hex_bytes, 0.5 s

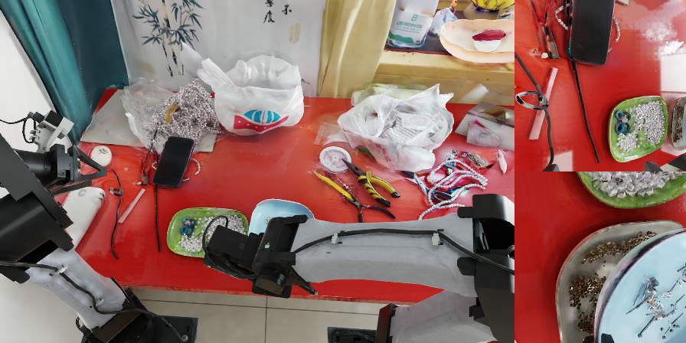R 37 631 260, 8 88 47, 13 -48 87, 5. L -321 539 391, 59 72 37, 79 -62 -5, 53. Camera 699, 0 80 60, 100 0 0

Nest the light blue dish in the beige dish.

7EA78F83A8027F080BFFF8008008008008008006B5
